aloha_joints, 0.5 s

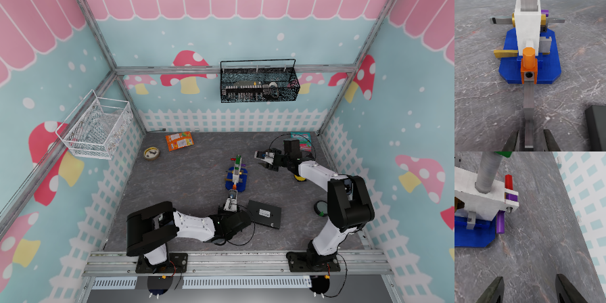R joints 11 99 62 -4 -31 -64, 433 -131 128, 53 63 -57, 82 -21 53, 48. L joints -72 94 38 7 -49 -42, 229 19 61, 85 -16 -50, -19 -98 0, 22. Camera -125 46 876, 63 -1 -78, -1 -100 0
[-1.255, 1.649, 0.657, 0.126, -0.858, -0.726, 0.23, 0.194, 1.732, 1.088, -0.074, -0.545, -1.124, 0.52]

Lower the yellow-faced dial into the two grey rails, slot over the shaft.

[-1.255, 1.649, 0.657, 0.126, -0.858, -0.726, 0.23, 0.153, 1.846, 1.270, -0.503, -0.185, -1.261, 0.76]
